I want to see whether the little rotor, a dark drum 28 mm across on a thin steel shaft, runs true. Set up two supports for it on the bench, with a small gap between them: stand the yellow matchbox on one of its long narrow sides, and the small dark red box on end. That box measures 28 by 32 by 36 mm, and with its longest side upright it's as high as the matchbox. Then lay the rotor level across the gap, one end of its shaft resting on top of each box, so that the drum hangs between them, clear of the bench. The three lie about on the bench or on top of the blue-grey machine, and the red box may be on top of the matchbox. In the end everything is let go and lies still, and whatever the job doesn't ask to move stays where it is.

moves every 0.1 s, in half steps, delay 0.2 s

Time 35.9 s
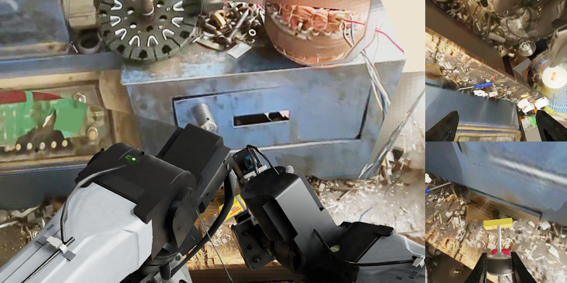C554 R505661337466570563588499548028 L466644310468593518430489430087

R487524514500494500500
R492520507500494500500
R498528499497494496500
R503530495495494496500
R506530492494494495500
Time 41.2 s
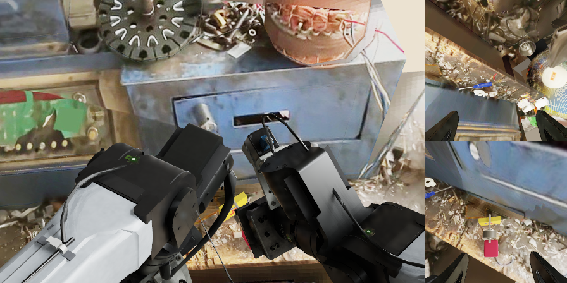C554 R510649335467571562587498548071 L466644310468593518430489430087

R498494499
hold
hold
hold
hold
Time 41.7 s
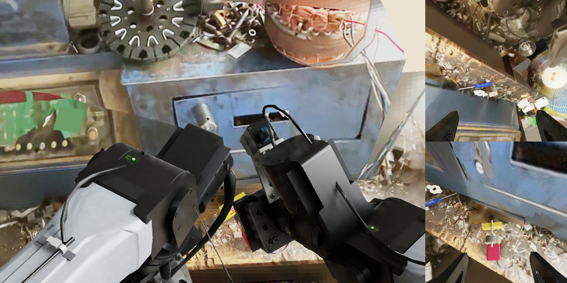C554 R509646336465569563587499549071 L466644310468593518430489430087

hold
hold
hold
hold
hold
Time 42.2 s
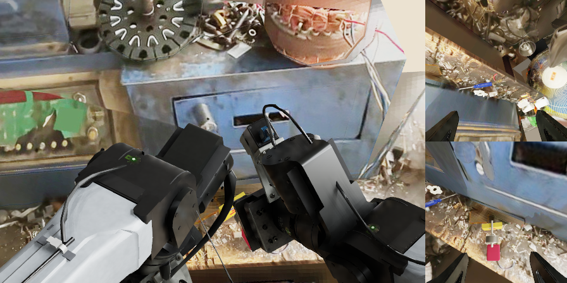C554 R509646336465569563587499549071 L466644310468593518430489430087

hold
hold
hold
hold
hold
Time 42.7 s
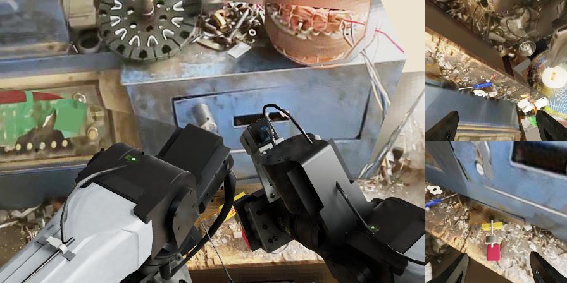C554 R509646336465569563587499549071 L466644310468593518430489430087

hold
hold
hold
hold
hold
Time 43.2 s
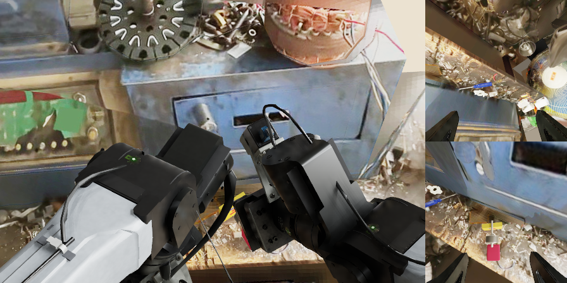C554 R509646336465569563587499549071 L466644310468593518430489430087

done
